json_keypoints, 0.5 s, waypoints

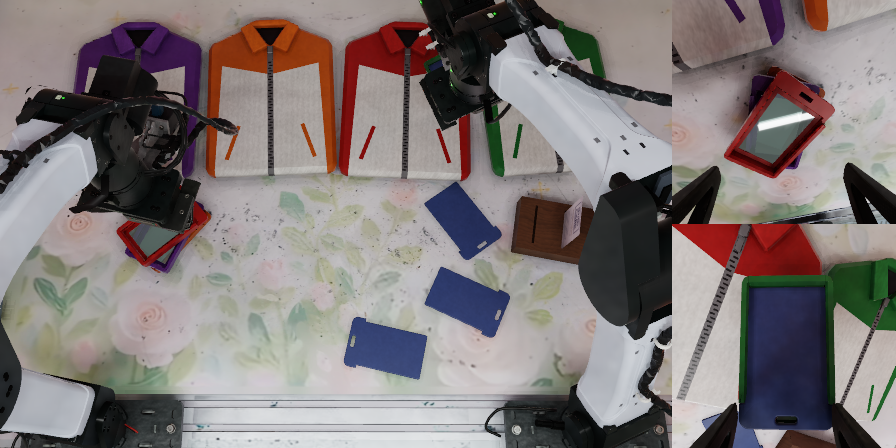R 420 -169 113, 29 -16 -94, 35 -90 26, 66. L 267 245 88, -2 -2 -100, -24 -97 3, 90. Camera 1 -2 872, 30 1 -95, 0 -100 -1
{"right": {"points": [384.7, -150.6, 226.2, 404.7, -130.4, 101.9, 435.2, -208.0, 124.2]}, "left": {"points": [269.6, 247.5, 208.2, 254.1, 191.8, 89.6, 280.6, 298.0, 86.8]}}

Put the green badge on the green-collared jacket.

{"right": {"points": [422.4, -184.1, 214.5, 448.8, -187.9, 91.5, 439.8, -259.7, 115.3]}, "left": {"points": [271.3, 248.6, 203.6, 229.2, 212.9, 83.6, 313.6, 284.2, 83.6]}}
